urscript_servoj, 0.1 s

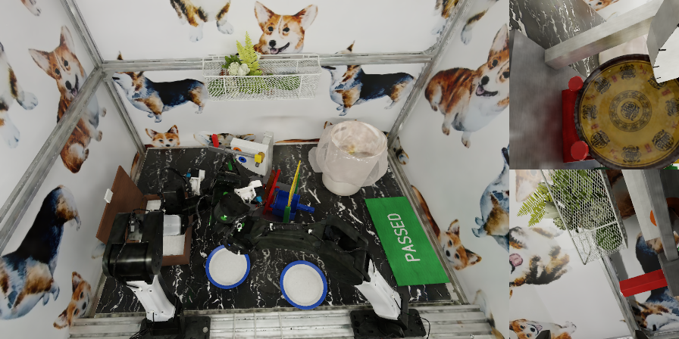R joints 66 129 101 52 69 90, 369 141 320, 99 -6 13, 14 36 -92, 45. L joints 1 101 40 37 56 -43, 392 170 131, 51 -83 -24, -26 -41 87, 42. Camera -128 69 894, 63 -1 -77, -3 -100 -1
servoj([1.1542, 2.2429, 1.7652, 0.8999, 1.1982, 1.5680]) # right
rq_move(131) # right
servoj([0.0120, 1.7670, 0.6927, 0.6459, 0.9752, -0.7522]) # left
rq_move(138) # left

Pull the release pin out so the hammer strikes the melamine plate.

servoj([1.1500, 2.3109, 1.7683, 0.9318, 1.2181, 1.5380]) # right
rq_move(129) # right
servoj([0.0303, 1.7924, 0.7582, 0.5572, 1.0176, -0.8986]) # left
rq_move(134) # left
